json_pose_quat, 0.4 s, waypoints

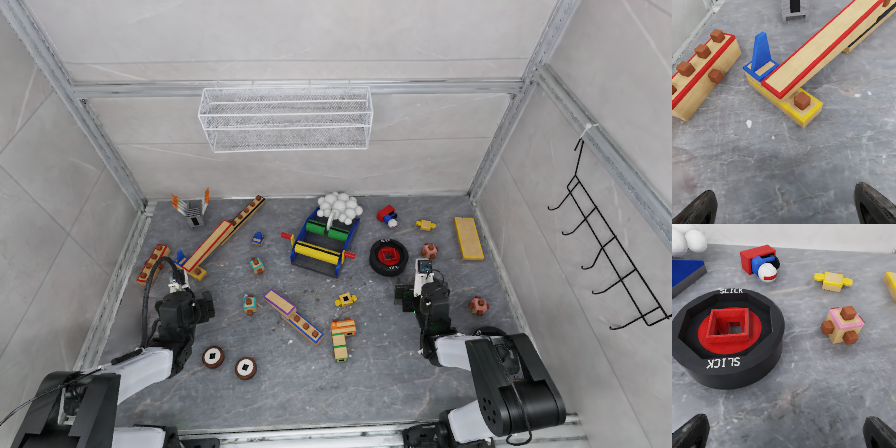R 379 -290 67, 90 -5 -44, -3 -100 6, 90. L 355 325 62, 81 24 -54, 24 -97 -8, 82. Camera -67 -30 912, 61 -4 -79, -5 -100 2
{"right": {"position": [0.379, -0.290, 0.067], "rotation": [0.031, 0.847, 0.004, 0.530], "gripper": 0.090}, "left": {"position": [0.355, 0.325, 0.062], "rotation": [0.093, -0.873, -0.088, -0.470], "gripper": 0.082}}

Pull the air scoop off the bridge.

{"left": {"position": [0.335, 0.265, 0.082], "rotation": [0.104, -0.908, -0.202, -0.353], "gripper": 0.072}}
